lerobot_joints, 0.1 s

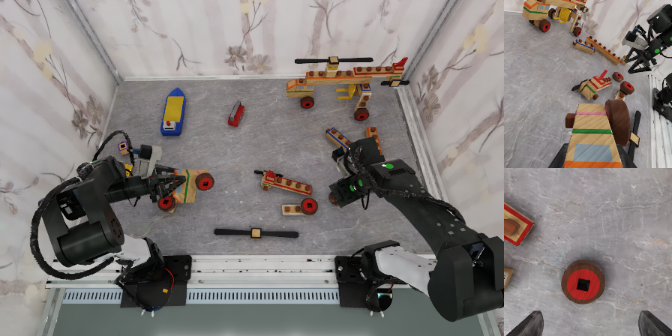R joints 16 65 40 -48 -1 -13, 218 -250 79, 27 8 -96, 45 -89 5, 77. L joints 23 86 41 -67 78 83, 228 230 155, 35 -92 -19, -80 -40 46, 31. Camera -127 9 879, 47 2 -88, 1 -100 -2
{"right_j1.pos": 15.9, "right_j2.pos": 65.2, "right_j3.pos": 40.1, "right_j4.pos": -48.5, "right_j5.pos": -0.8, "right_j6.pos": -12.9, "right_grip.pos": 80, "left_j1.pos": 22.9, "left_j2.pos": 85.9, "left_j3.pos": 41.0, "left_j4.pos": -67.0, "left_j5.pos": 78.2, "left_j6.pos": 83.5, "left_grip.pos": 32}

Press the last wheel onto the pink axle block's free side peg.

{"right_j1.pos": 15.4, "right_j2.pos": 65.3, "right_j3.pos": 37.7, "right_j4.pos": -47.3, "right_j5.pos": -3.1, "right_j6.pos": -12.3, "right_grip.pos": 80, "left_j1.pos": 22.9, "left_j2.pos": 85.9, "left_j3.pos": 41.0, "left_j4.pos": -67.0, "left_j5.pos": 78.2, "left_j6.pos": 83.5, "left_grip.pos": 0}
